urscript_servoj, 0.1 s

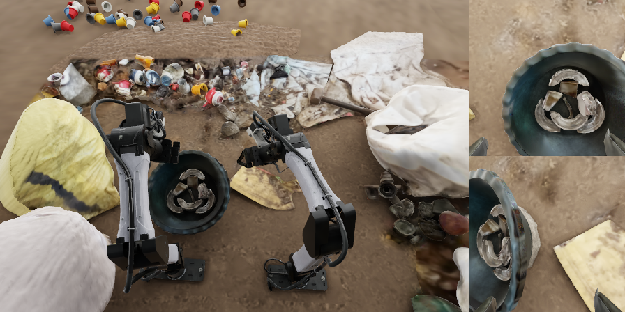R joints 16 90 84 -56 -29 -2, 334 -22 217, 25 59 -77, 50 -76 -42, 74. L joints 12 78 99 -84 6 10, 280 253 306, 47 0 -88, 1 -100 1, 92. Camera -164 -3 964, 56 3 -82, 7 -100 0
servoj([0.2864, 1.5770, 1.4640, -0.9798, -0.5117, -0.0308]) # right
rq_move(50) # right
servoj([0.2104, 1.3659, 1.7348, -1.4664, 0.1085, 0.1817]) # left
rq_move(0) # left

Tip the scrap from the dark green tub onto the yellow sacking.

servoj([0.3445, 1.6627, 1.4590, -0.8838, -0.6246, -0.0304]) # right
rq_move(54) # right
